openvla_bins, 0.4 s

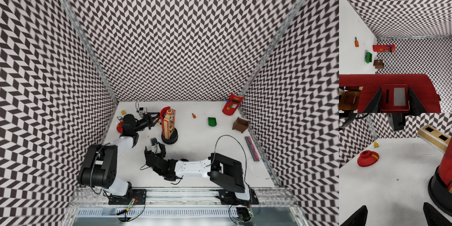R -106 207 728, -40 -43 81, 91 -24 33, 79. L -69 18 726, 85 -42 32, -1 -62 -79, 33. Camera 797, -1 -63 -78

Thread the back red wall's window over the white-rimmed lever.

128 128 128 128 128 128 224 128 130 129 127 128 128 0
